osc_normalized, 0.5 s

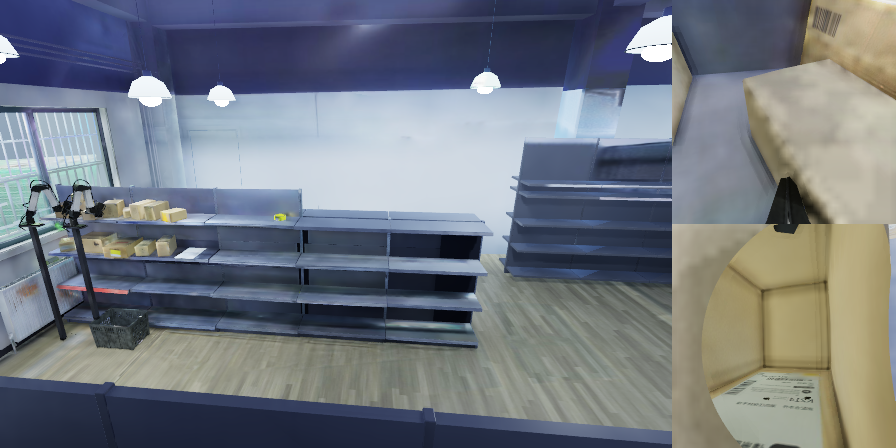R 337 -217 63, 73 64 -24, 28 3 96, 24. L 306 -86 66, 88 -34 -34, -32 -94 10, 0. Camera -2938 -3084 1066, 95 10 -30, 10 -99 0

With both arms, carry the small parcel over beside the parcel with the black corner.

[0.060, -0.083, 0.014, -0.068, -0.023, -0.105, 0.48, 0.035, 0.147, -0.047, 0.101, 0.009, 0.131, 0.99]
